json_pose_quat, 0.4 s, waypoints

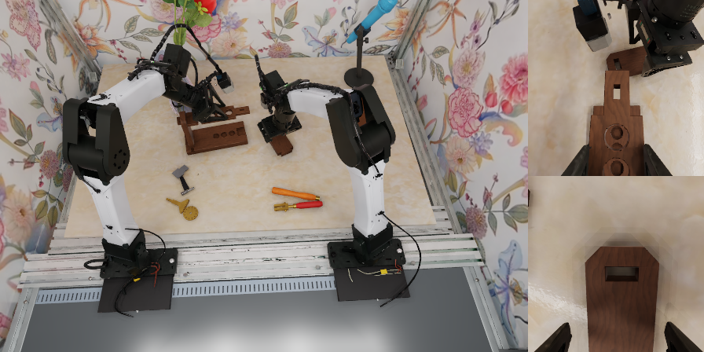R 391 -87 33, 22 12 -97, 42 -91 -1, 75. L 407 76 135, 12 -68 -73, -99 -16 -2, 46. Camera -191 -34 829, 47 -1 -88, -4 -100 -1
{"right": {"position": [0.391, -0.087, 0.033], "rotation": [0.034, -0.969, -0.212, -0.123], "gripper": 0.075}, "left": {"position": [0.407, 0.076, 0.135], "rotation": [0.233, 0.705, -0.604, 0.288], "gripper": 0.046}}

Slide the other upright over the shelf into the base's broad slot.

{"right": {"position": [0.390, -0.089, 0.019], "rotation": [0.033, -0.969, -0.211, -0.122], "gripper": 0.076}, "left": {"rotation": [0.232, 0.706, -0.604, 0.288], "gripper": 0.036}}
